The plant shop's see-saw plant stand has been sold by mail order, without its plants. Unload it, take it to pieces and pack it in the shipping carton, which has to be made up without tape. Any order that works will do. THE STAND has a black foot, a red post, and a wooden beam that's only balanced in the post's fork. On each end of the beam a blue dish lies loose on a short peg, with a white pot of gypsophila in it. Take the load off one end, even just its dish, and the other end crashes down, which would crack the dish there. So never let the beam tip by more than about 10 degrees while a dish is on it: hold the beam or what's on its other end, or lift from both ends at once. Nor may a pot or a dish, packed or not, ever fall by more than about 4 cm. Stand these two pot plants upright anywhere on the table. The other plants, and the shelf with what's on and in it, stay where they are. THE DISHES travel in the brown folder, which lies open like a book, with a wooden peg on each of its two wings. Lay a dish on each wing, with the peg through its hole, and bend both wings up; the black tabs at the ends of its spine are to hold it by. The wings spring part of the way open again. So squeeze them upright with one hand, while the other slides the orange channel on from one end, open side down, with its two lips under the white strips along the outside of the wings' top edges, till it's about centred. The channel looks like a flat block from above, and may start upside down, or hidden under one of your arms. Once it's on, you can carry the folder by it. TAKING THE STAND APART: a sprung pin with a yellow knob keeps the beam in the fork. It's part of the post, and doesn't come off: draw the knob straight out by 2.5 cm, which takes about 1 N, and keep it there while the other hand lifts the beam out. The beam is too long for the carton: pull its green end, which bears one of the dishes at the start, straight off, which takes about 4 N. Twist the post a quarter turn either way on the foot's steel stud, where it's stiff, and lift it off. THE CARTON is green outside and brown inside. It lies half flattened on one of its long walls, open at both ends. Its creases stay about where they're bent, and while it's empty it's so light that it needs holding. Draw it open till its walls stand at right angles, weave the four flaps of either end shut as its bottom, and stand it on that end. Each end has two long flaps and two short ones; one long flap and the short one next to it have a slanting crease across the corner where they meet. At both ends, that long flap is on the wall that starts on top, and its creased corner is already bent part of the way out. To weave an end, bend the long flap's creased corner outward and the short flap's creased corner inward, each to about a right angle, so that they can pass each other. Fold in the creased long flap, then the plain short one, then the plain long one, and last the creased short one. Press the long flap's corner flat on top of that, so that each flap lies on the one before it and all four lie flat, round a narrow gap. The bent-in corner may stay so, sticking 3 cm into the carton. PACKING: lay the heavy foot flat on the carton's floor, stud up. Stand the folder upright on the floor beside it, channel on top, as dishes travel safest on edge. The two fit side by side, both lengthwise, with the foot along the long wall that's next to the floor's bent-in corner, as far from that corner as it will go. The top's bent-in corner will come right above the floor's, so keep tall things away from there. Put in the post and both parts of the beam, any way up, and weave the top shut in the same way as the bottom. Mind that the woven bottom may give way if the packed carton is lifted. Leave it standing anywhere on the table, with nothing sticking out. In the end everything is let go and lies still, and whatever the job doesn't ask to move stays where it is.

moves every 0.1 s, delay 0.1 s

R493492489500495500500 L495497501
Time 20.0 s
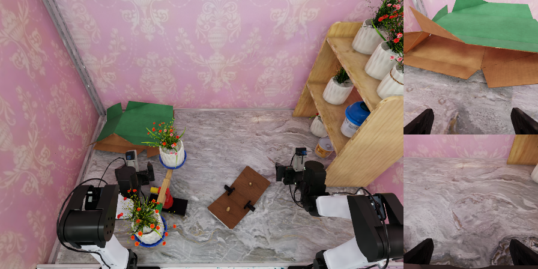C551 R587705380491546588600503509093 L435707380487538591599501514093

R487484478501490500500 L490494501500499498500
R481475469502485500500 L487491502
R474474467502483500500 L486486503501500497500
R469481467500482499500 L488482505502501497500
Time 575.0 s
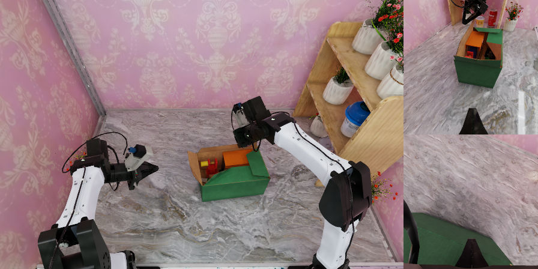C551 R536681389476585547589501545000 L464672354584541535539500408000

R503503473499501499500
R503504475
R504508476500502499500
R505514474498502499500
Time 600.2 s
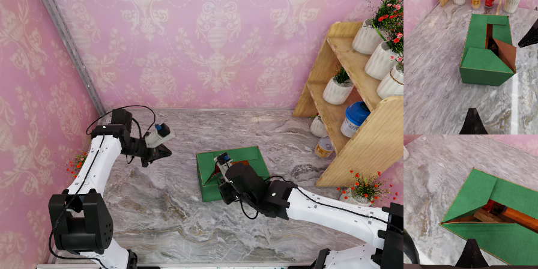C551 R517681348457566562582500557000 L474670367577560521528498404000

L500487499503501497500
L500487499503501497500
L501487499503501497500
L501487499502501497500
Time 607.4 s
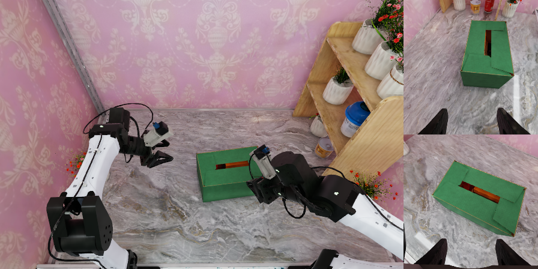C551 R541662340460571557582501557059 L474667367578558523528500404059

R503502497
R503501497
R503502496
R503502496
R503502496
R503501497
R503501497
R503501497
R503501497
R503501497
R503501497
R502502498
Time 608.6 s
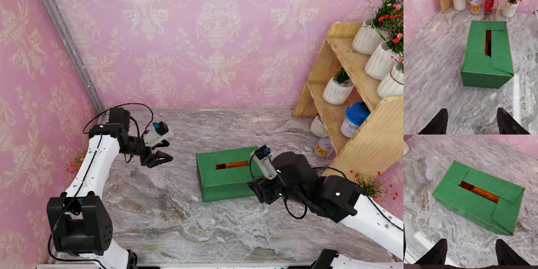C551 R542662339460571557582500557059 L474666367578558523528500404059

R501502499
R500502499
hold
hold
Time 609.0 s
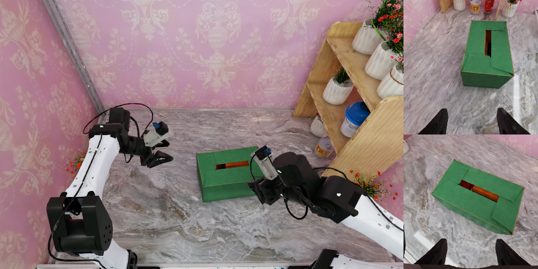C551 R542662339460571557582500557059 L474666367578558523528500404059

hold
hold
hold
hold
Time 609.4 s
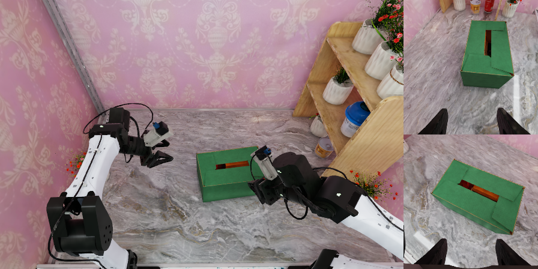C551 R542663339460572557582500557059 L474666367578558523528500404059

hold
hold
hold
hold
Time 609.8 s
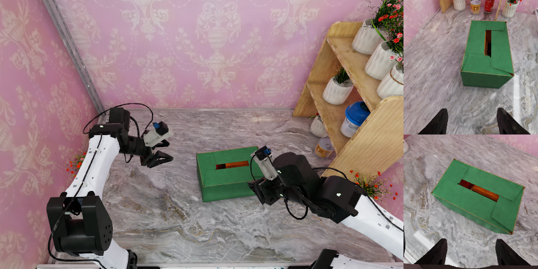C551 R542663339460572557582500557059 L474666367578558523528500404059

hold
hold
hold
hold
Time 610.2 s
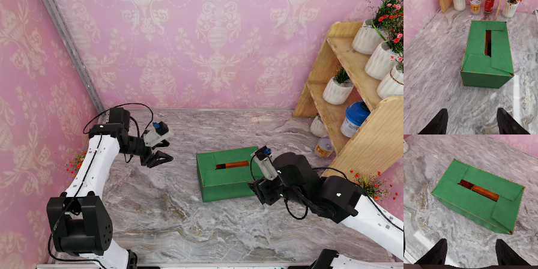C551 R542663339460572557582500557059 L474666367578558523528500404059

done
